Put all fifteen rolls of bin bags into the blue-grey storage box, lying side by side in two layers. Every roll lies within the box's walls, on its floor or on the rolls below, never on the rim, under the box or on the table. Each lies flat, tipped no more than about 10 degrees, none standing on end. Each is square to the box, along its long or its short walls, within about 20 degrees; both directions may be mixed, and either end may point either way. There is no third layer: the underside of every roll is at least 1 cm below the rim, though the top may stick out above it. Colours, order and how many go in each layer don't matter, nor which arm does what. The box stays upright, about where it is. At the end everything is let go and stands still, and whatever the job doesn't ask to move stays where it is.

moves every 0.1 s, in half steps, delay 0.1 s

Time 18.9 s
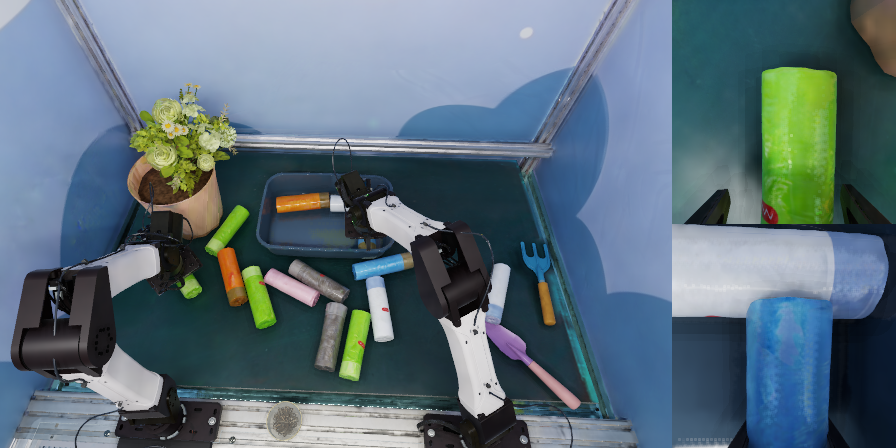C556 R519713390509591540600492496038 L399714360471590532575501566071

R507508516 L507510512500504498485
R507508514 L510504507500506498464
R507508512 L514496503500506500471
R507508512 L552456497504514506485
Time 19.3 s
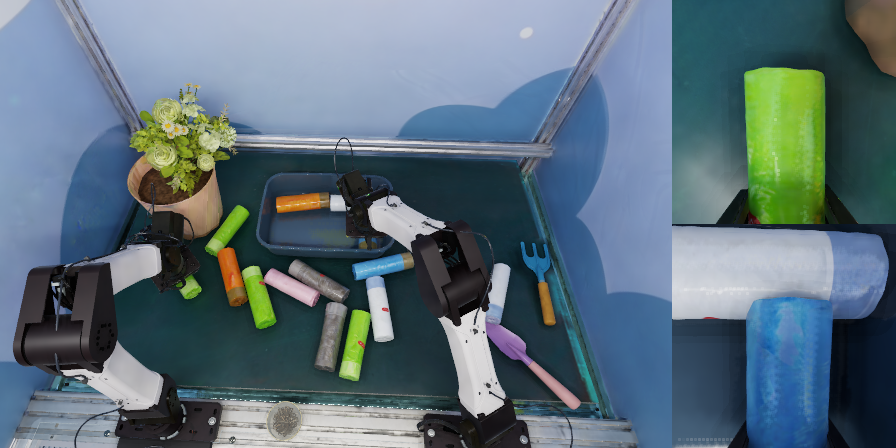C556 R519714391508591540600493496038 L400715361473591532576500565041

R507508512 L589422489509524510490
R507506510502502502514 L637380486513534515491
R504504506502502500510 L653352485519536517491
R504474500500502500506 L654356503517536517490
